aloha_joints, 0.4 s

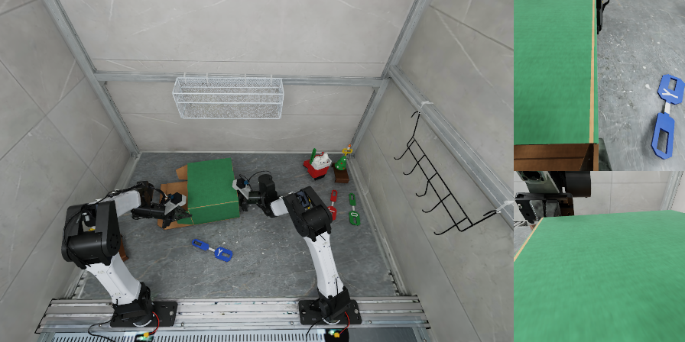R joints 26 133 72 46 -59 -13, 406 59 76, 7 99 -14, 100 -7 -2, 0. L joints 8 104 60 -46 60 89, 320 204 83, 12 -86 -49, -99 -16 2, 3. Camera -124 -42 876, 65 -2 -76, -1 -100 2
[0.148, 1.818, 1.044, -0.799, 1.053, 1.552, 0.03, 0.460, 2.320, 1.250, 0.802, -1.025, -0.220, 0.00]

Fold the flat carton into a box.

[0.142, 1.826, 1.043, -0.816, 1.016, 1.576, 0.00, 0.335, 2.230, 1.252, 0.518, -1.159, -0.438, 0.00]
